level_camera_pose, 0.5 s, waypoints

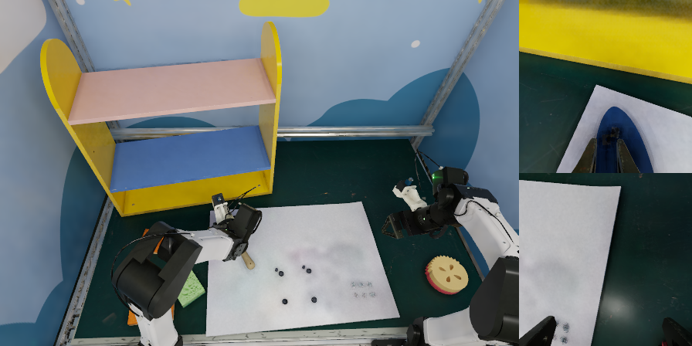R 407 757 430, -26 93 26, 94 18 29, 92. L -104 841 487, -32 65 69, 91 1 40, 19. Camera 875, 1 77 64, 100 -2 0
R602689357474593526594518529092 L474710372468565569591501540019

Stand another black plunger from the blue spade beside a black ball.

R602689357475593526594518528092 L474711372468566568591501541018
